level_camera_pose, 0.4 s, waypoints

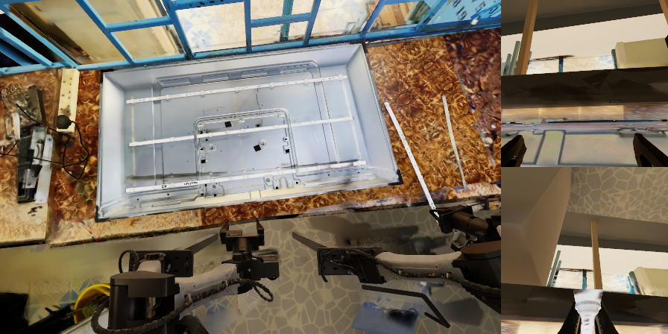R 620 867 13, -10 94 32, -96 -1 -28, 14. L -42 831 -24, -3 72 70, -100 -1 -3, 93. Camera 866, -2 98 20, 100 2 0
R655717253490594532404499472014 L489708244497572570400499497093

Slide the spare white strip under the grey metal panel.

R648715214491595531403499475000
